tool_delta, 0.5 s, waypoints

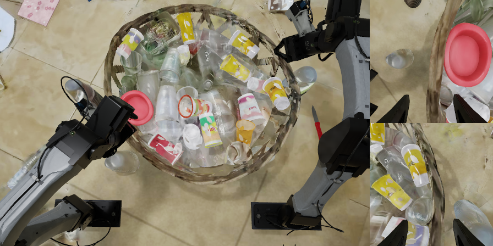R 288 728 400, -37 86 34, 89 22 41, 59. L -195 729 147, 0 96 29, 73 -20 66, 59. Camera 1085, -1 97 23, 100 2 0

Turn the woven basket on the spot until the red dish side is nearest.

R392446383466522560501 L626530527486490548501
